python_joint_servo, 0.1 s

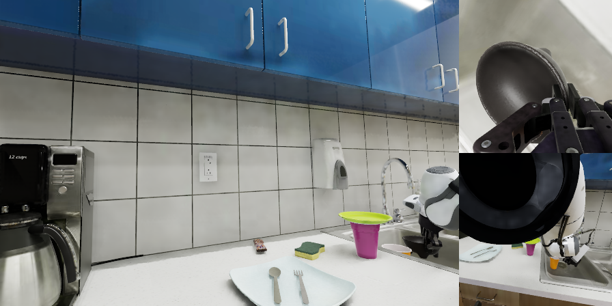R joints -68 61 28 -82 -57 160 -57, 591 -565 112, 35 -34 -87, -62 62 -49, 12. Camera 14 457 417, 93 -35 8, -35 -94 -2
arm.servo_j([-1.188, 1.056, 0.491, -1.424, -1.003, 2.800, -0.992])
arm.gripper.move(0.012)

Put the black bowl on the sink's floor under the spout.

arm.servo_j([-1.189, 1.212, 0.568, -1.229, -0.952, 2.752, -1.189])
arm.gripper.move(0.000)
